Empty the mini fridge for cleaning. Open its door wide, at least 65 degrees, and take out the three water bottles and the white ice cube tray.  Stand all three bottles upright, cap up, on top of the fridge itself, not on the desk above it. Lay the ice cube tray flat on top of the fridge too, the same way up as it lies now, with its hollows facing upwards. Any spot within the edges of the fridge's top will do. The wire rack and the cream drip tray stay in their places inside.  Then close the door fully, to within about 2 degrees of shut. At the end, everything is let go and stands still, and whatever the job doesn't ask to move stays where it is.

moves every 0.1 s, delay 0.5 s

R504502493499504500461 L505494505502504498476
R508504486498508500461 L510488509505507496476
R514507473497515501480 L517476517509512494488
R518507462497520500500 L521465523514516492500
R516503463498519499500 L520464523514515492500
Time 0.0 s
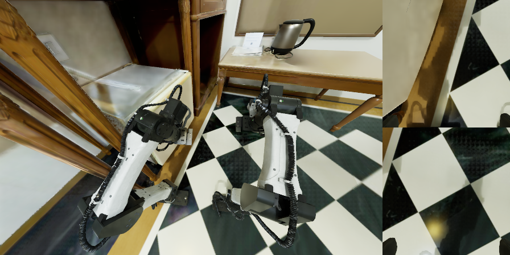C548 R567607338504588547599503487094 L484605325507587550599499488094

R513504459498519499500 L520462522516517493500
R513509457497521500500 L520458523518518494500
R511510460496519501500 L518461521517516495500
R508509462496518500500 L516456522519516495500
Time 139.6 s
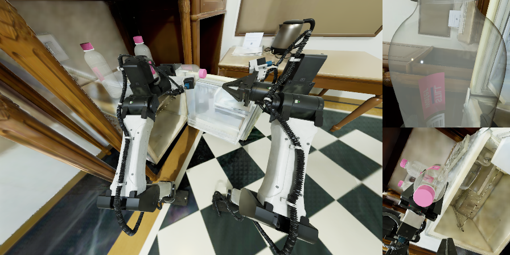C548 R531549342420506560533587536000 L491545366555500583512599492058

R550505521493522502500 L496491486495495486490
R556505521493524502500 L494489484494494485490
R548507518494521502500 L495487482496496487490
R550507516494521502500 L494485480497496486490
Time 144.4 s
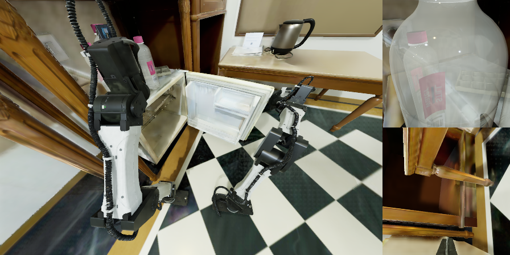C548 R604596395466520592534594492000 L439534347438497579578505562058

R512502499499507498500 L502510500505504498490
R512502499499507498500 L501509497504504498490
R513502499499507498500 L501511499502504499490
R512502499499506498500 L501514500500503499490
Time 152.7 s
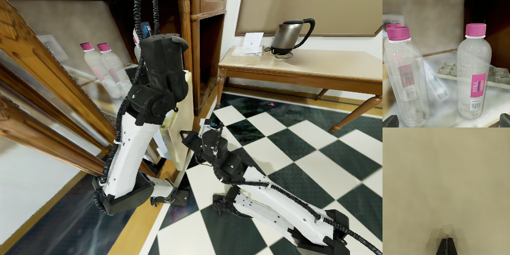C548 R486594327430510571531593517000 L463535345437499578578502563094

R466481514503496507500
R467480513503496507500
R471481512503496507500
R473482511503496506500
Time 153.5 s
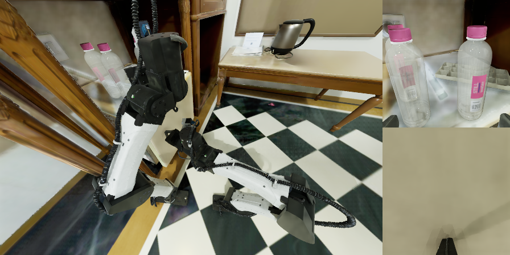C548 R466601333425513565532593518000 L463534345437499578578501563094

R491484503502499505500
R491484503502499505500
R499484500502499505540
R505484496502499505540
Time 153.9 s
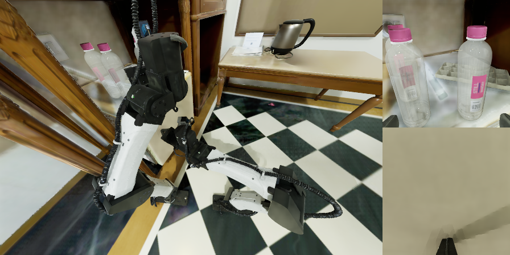C548 R462601336424512564531593519000 L463534345437499578578501563094

R508479493503498507540
R507468489506496510540
R510474490504497508540
R510487492502499505528
R509496495500499503512
R509500496
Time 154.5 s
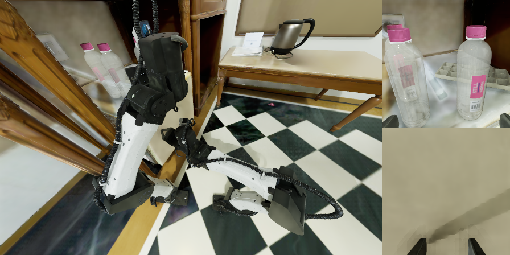C548 R463604336426517565535592515042 L463534345437499578578501563094

R510498497
R510497496
R509498498
R506501500
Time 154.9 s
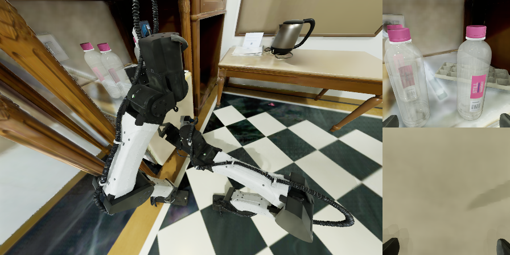C548 R466597333423509563528594521091 L463534345437499578578501563094

R504503502
R504504502
R504504502
R504504502
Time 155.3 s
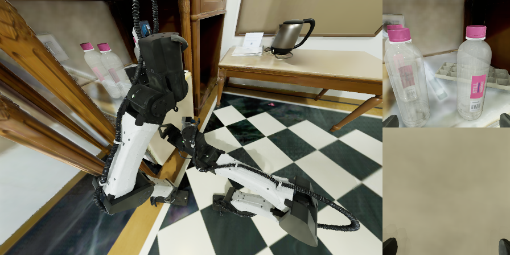C548 R467596331422507562526594522093 L463534345437499578578501563094

R504504502
R503503502
R503502501
R502501500
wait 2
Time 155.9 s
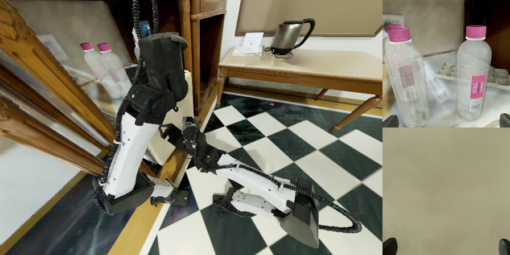C548 R468596331422507562526594522093 L463534345437499578578501563094

R502501500
R502502500
R501501500
hold
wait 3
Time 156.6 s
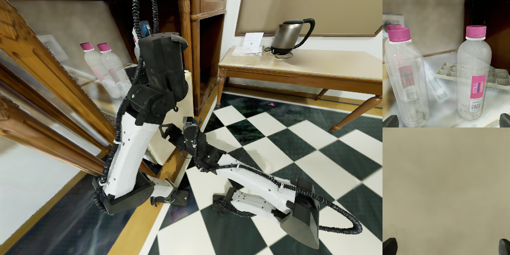C548 R468596331422507562526594522093 L463534345437499578578501563094

hold
hold
hold
hold
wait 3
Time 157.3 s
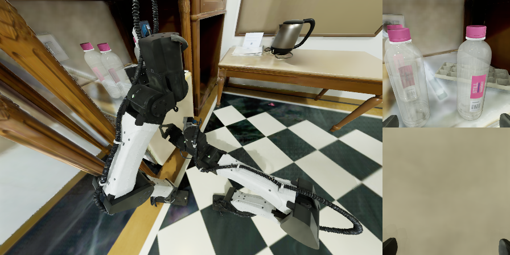C548 R468597331422508562526594521093 L463534345437499578578501563094

hold
hold
hold
hold
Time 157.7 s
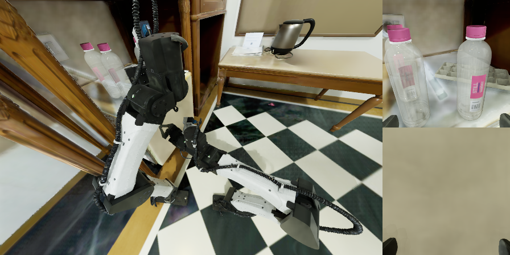C548 R469597331422508562526594520093 L463534345437499578578501563094

hold
hold
hold
hold
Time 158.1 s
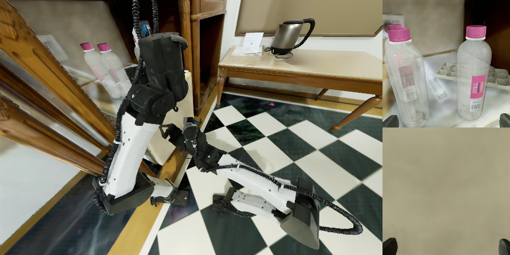C548 R469597331422508562526594520093 L463534345437499578578501563094

hold
hold
hold
hold
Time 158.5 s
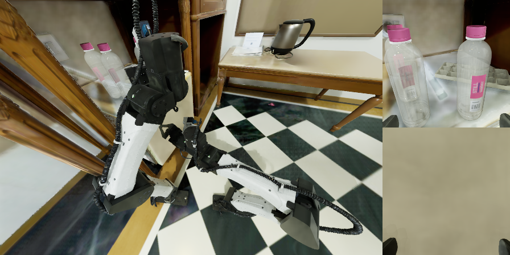C548 R469597331422508562526594520093 L463534345437499578578501563094

done
